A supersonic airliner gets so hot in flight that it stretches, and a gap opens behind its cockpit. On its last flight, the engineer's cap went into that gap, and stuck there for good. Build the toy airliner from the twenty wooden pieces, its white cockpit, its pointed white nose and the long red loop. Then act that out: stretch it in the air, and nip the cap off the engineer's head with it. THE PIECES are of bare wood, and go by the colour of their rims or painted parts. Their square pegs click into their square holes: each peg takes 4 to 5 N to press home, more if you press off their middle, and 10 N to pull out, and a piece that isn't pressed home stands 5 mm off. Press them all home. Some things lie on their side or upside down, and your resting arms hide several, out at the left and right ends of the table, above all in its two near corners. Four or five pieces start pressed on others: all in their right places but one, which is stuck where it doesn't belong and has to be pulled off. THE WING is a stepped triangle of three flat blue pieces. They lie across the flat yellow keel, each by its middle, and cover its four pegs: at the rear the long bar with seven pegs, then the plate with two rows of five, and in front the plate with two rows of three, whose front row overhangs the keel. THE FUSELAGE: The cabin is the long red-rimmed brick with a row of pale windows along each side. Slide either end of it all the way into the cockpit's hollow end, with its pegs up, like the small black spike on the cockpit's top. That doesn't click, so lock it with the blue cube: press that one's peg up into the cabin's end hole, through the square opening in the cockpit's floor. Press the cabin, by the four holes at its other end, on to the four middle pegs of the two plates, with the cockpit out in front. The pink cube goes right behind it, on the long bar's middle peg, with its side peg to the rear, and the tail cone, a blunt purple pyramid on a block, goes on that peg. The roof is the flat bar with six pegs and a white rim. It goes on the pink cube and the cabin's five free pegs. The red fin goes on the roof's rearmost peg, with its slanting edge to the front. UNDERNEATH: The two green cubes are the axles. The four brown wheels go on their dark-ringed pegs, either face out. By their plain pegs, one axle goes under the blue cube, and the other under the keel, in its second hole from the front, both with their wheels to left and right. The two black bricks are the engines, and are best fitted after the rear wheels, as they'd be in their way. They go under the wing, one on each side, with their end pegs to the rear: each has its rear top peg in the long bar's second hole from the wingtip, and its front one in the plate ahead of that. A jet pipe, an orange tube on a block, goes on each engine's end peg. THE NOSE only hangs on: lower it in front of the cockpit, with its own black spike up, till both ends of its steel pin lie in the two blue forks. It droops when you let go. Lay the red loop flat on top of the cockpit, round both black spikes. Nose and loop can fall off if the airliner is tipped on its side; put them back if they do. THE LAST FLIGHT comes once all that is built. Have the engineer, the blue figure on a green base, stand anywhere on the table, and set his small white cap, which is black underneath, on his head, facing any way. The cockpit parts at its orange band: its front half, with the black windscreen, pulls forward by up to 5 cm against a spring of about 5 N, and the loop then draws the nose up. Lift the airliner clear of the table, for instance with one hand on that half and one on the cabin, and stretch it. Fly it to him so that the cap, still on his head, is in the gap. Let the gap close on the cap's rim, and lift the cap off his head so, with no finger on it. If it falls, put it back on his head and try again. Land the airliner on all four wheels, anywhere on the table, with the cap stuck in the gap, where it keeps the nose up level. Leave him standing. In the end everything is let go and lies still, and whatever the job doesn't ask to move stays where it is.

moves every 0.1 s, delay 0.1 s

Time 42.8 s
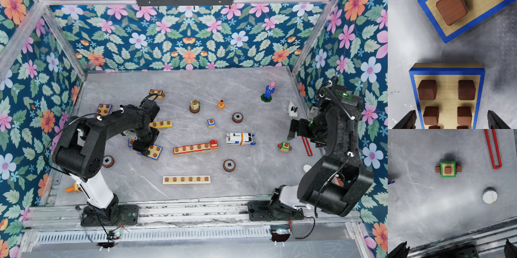C559 R601679345503600506595499468096 L455716356501600500535499594068

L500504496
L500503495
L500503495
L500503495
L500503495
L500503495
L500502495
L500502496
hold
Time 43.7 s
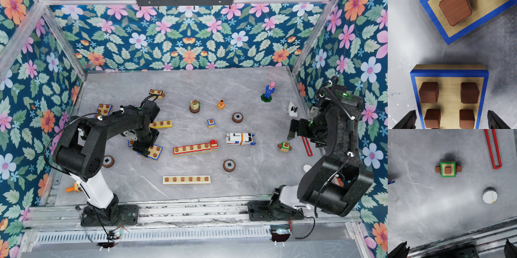C559 R601679345503600506595499468096 L454717355501600500535500594068

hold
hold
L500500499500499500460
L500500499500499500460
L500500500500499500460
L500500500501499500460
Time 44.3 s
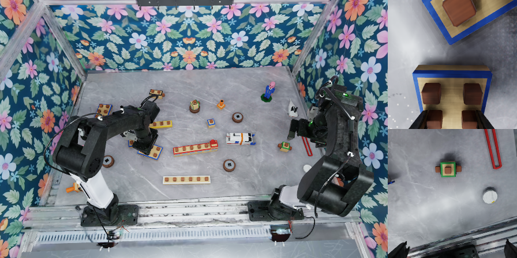C559 R601679345503600506595499468096 L454717355501600499535500594045

L500500500501499500460
L500500500500499500460
hold
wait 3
L502490503502500499490
L503481506504500498490
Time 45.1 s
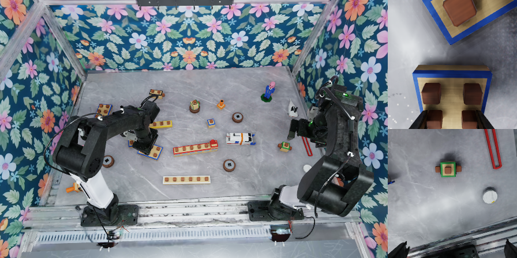C559 R601679345503600506595499468096 L454717355501600499534500594045

L503471506504500498490
L503462506504500498490
L505454508505504498490
L507453507504508499490
L508465508500513501490
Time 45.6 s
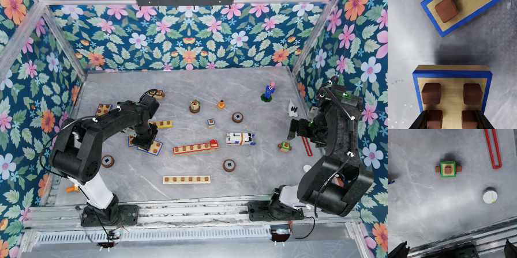C559 R601679345503600506595499468096 L455709357502600502535497594045

L510478509496518503490
L510488514496523504490
L510495517496526505490
L512495519498528504490
L514492522500529503490
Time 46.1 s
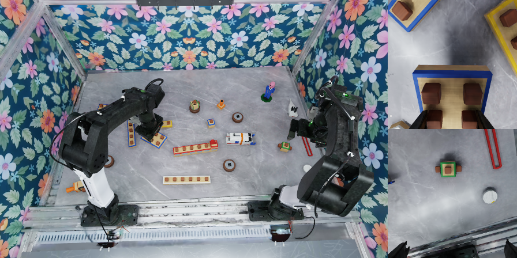C559 R601679345503600506595499468096 L460703364501600500553500585045

L515491524501530502490
L514493524501531502490
L514493525500531503490
L515492525500531503490
L515492525500531503490
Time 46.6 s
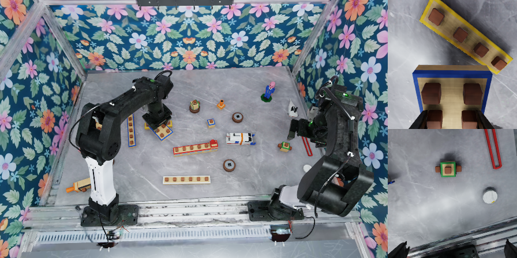C559 R601679345503600506595499468096 L467702375501600500578499563045

L514491524500530503490
L513492522500530503490
L513494521500530503490
L507495512500523503490
L506499509499521503490
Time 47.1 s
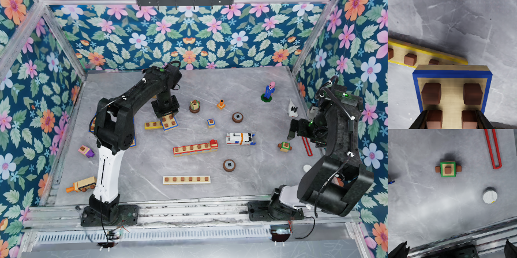C559 R601679345503600506595499468096 L474701386501600501594499534045

L505500508499520503490
L505500509500517502490
L504503507501513501490
L501504504500510501490
L502504505501508500490
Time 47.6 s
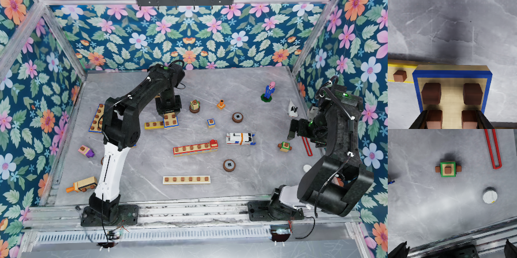C559 R601679345503600506595499468096 L475703389500600499598500517045

L502507505501506500490
L502507506502505500490
L502506505502504500490
L501507504501503500490
L501507503
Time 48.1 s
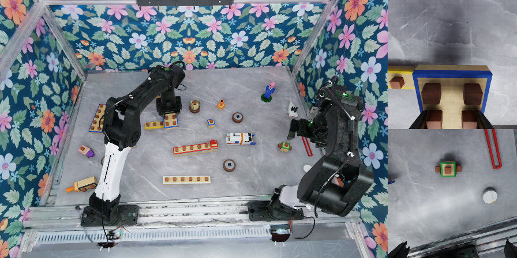C559 R601679345503600506595499468096 L476705389500600499599500513045

L501506503
L500505503
L501503503
L501503503
L500502502
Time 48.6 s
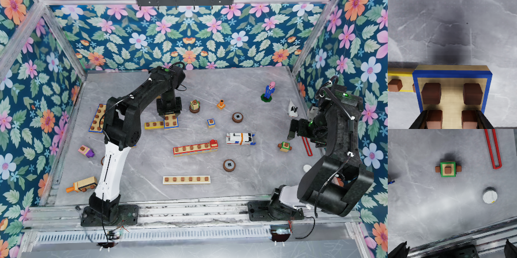C559 R601679345503600506595499468096 L476706390500600499599500513045

L500502502
L500502502
L500502503
L500502503
L501502502
L501501502
L501501502
L500501502
L500501502
L500501502
L500501502
L500501502
L500501502
L500501502
L500501502
L500501502
L500501502
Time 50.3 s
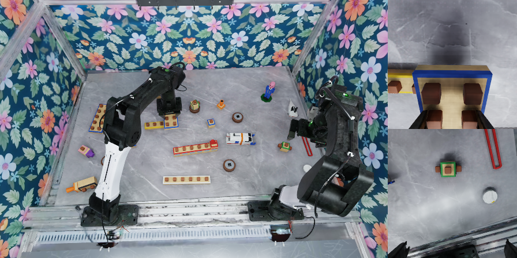C559 R601679345503600506595499468096 L476706390500600499599500512045

hold
hold
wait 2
L501501501
L503504502
L503505502
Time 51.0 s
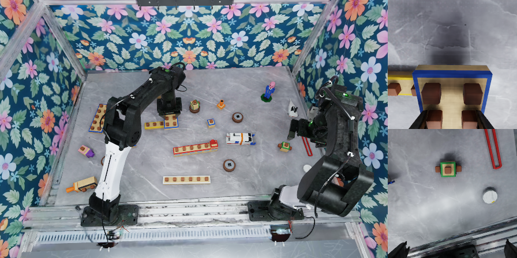C559 R601679345503600506595499468096 L476707390500600499599500511045

L502505501
L502503501
L502502500
L502502499
L501503499
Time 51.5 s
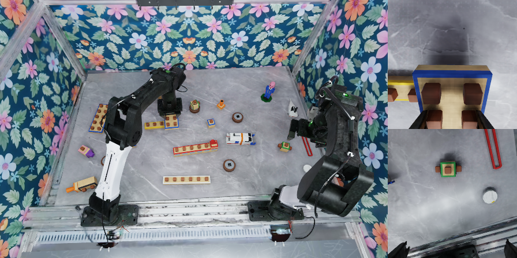C559 R601679345503600506595499468096 L476709391500600500599500511045

L501503498
L500503497
L500503497
L500503497
L500502497
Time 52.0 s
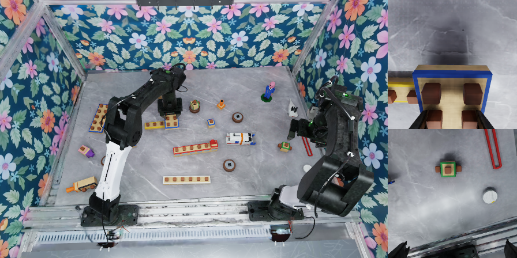C559 R601679345503600506595499468096 L476709391500600500599500511045

L500502497
L500502497
L500502497
L501502497
L500501497
L500501497
L500501497
L500502497
L500501497
L501501498
L501500498
L501500498
L501500498
L501500498
L501500498
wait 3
